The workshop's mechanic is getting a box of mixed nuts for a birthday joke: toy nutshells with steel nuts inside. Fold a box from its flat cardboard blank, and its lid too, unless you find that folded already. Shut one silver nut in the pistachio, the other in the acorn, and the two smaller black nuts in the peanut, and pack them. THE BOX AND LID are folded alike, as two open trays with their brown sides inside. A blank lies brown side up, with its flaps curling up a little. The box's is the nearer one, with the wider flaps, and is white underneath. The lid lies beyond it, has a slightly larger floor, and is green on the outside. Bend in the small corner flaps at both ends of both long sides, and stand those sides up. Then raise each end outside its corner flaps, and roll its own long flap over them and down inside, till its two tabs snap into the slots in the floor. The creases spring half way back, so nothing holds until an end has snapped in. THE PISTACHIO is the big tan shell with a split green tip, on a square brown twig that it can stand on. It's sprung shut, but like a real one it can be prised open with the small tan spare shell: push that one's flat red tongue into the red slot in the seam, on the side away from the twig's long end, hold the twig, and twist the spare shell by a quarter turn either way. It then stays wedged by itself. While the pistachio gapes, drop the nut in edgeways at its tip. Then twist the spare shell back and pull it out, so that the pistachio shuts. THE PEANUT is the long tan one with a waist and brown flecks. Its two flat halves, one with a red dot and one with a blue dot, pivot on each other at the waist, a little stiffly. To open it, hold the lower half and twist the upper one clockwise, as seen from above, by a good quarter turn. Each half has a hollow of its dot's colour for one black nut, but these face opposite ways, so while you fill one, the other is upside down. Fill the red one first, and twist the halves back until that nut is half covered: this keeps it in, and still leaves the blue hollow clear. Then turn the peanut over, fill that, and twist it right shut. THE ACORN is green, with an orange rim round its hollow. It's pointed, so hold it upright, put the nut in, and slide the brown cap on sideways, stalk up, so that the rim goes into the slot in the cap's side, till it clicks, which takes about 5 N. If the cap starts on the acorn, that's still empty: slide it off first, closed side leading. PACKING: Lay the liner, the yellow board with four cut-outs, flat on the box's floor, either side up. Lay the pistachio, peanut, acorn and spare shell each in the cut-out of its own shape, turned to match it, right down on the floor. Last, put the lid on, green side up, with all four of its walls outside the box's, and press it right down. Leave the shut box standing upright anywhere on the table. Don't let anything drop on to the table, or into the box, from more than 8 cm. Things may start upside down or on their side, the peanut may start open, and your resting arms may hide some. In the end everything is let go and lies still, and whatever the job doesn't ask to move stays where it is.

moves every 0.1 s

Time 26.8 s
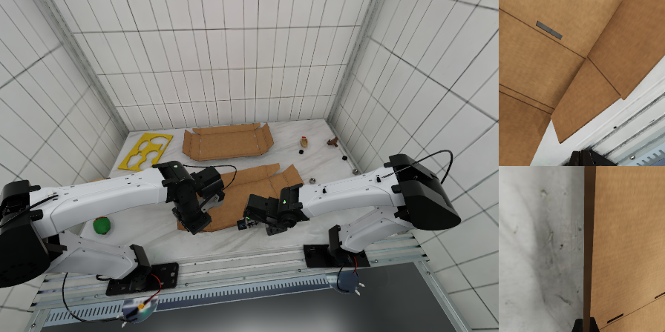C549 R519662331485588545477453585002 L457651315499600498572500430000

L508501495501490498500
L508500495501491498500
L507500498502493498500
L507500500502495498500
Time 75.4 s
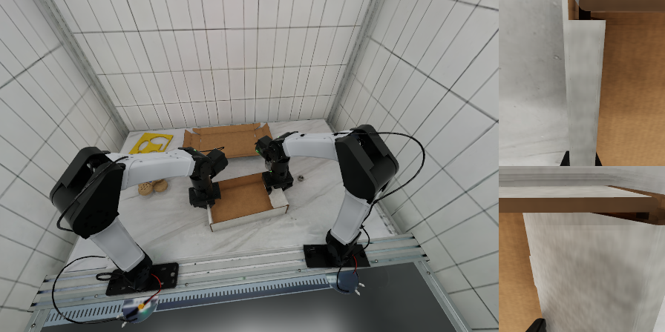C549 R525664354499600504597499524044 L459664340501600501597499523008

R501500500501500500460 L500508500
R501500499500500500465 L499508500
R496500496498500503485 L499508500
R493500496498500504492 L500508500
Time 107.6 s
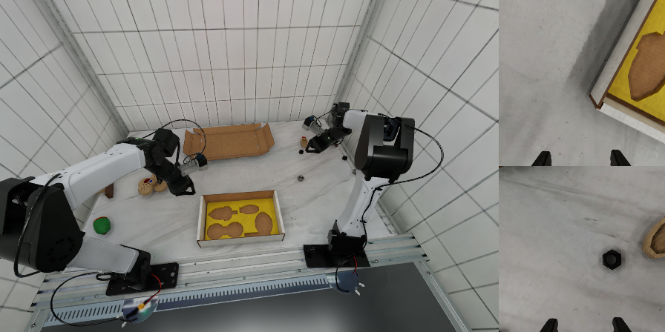C549 R568654405459583538573506568037 L447647351533593515551495414039

R504509521503506497500 L468492507498493504500
R504511523503506497500 L460492510498490504500
R503510520503505497500 L468494507498493504500
R503508519503504497500 L470495505498494504500
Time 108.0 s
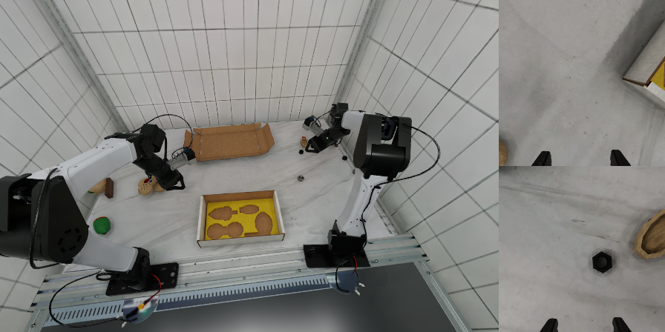C549 R569656407461583539577506564037 L436646355529594518561496421039

R503507519503504497500 L468495506497493504500
R503507519503504497500 L461494510497490504500
R502507517503503497500 L469495506497492504500
R501506515503502497500 L470495505497493504500
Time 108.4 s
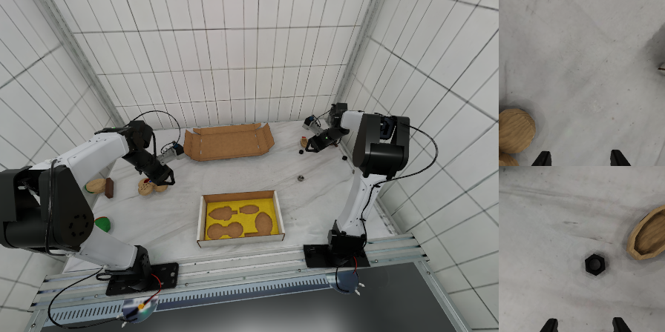C549 R570657409462584540578506562037 L425646360524595519570496429039

R501505515504502497500 L468495506497492504500
R501505515504502497500 L461495509497490504500
R501506515504501497500 L469495506497492503500
R501506513503501497500 L471496505497493504500
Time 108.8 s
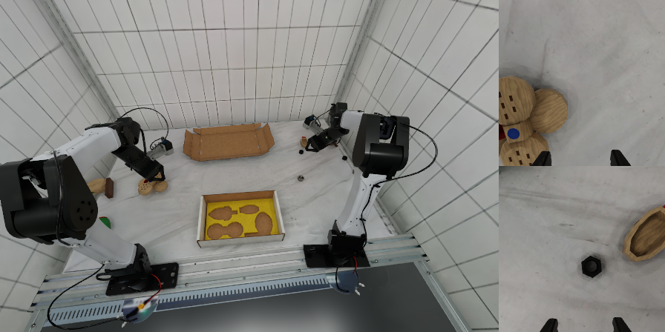C549 R570657410463583541579505561037 L413646364519596519578497438039

R500506512503501497500 L470497506497492504500
R500505512503501497500 L467498507497491504500
R500505512503500498500 L469498505497491503500
R500505512503500498500 L476500503497493503500
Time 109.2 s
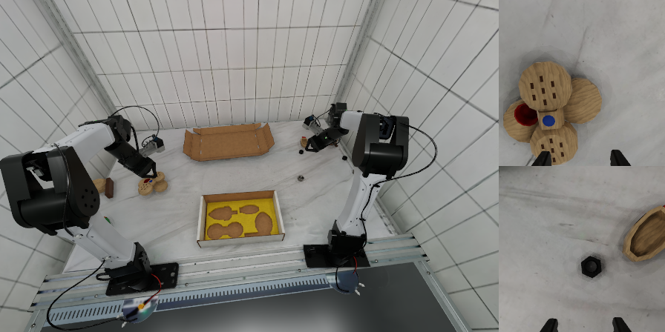C549 R570657410464584541579505561037 L403647367514597519584498446039

R500505512503500498500 L482502502497495502500
R500504512503500498500 L485503501498495502500
R500504512503500498500 L487503500498495502500
R500504512503500498500 L489500501499496502500
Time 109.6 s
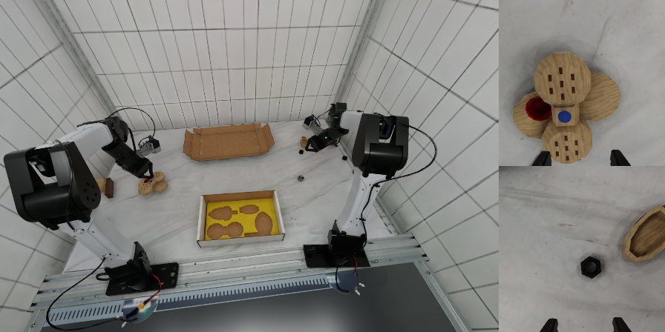C549 R570657410464584541579505561037 L399650368513598517586498450039

R500505512503500498500 L490500502499497501500
R500505511503500498500 L490499502500497501500
R500504510503500498500 L490499502500496501500
R500502509503500498500 L491499502500497502500
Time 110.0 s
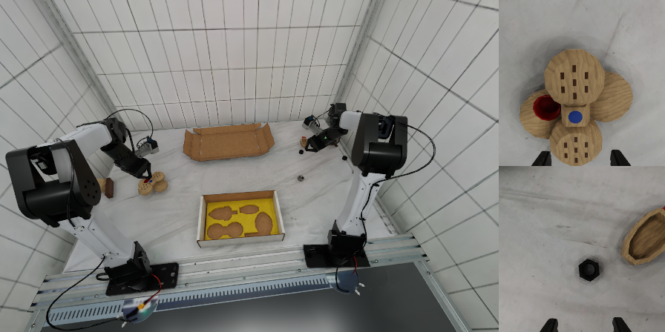C549 R570658411464583541579504561037 L397651368512598517588498452039

R500502508503500498500 L493498502500497502500
R500502508503500498500 L495497501
R500502508502500498500 L496495500
R500502507502500498500 L497494500
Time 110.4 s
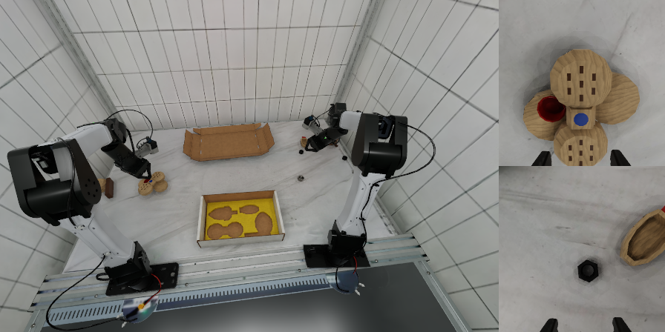C549 R570658411464583542579504561037 L396652369511598517588498453039

R500502507502500498500 L497494499
R500503507 L497494499
R500503507 L498494499
R500503507 L498494499
R500503507 L498494499
R500503507 L498494499
R500502506 L498494499
R501500505 L498494499
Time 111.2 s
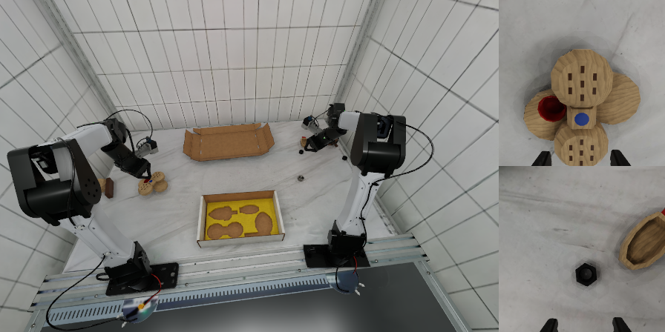C549 R569658412465584542579503561037 L395652369511598517589498454039

R501499503 L498494499
R501499502 L498494499
R501499502 L499496498
L499497498
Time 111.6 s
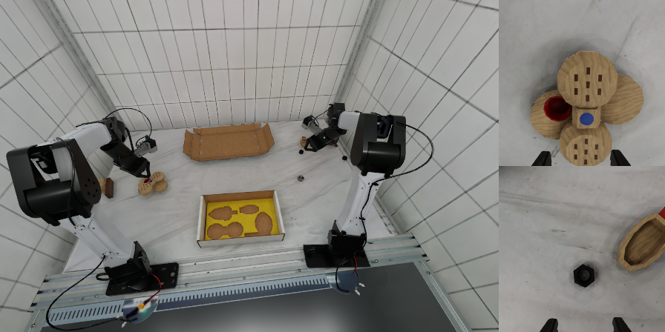C549 R570658412465583543579502561037 L395651370510598518589500454039

L500498497
L500498497
L501498498
L501498498
L501498498
L501498498
L501498497
L501498498
L501498498
R497509503500498500500 L502508498500501499507
R494518506500495500500 L503517498500502499507
R494517506500495500500 L503518498500502499505
